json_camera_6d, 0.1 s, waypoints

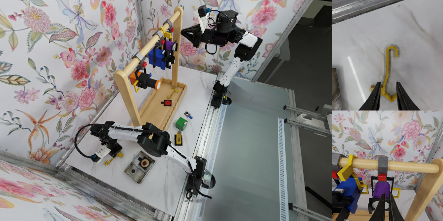R 85 -369 672, -91 -31 26, 40 -80 45, 7. L -316 257 841, -20 75 63, -78 -51 36, 28. Camera 883, -1 -56 -83
{"right": {"position": [0.085, -0.369, 0.672], "rotation": [-0.071, -0.515, -0.854, 0.400, -0.799, 0.449], "gripper": 0.007}, "left": {"position": [-0.316, 0.257, 0.841], "rotation": [-0.594, 0.420, -0.686, -0.779, -0.512, 0.361], "gripper": 0.028}}

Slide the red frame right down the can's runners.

{"right": {"position": [0.112, -0.354, 0.720], "rotation": [-0.304, -0.252, -0.919, 0.273, -0.947, 0.169], "gripper": 0.006}, "left": {"position": [-0.315, 0.257, 0.840], "rotation": [-0.588, 0.418, -0.692, -0.781, -0.516, 0.352], "gripper": 0.027}}
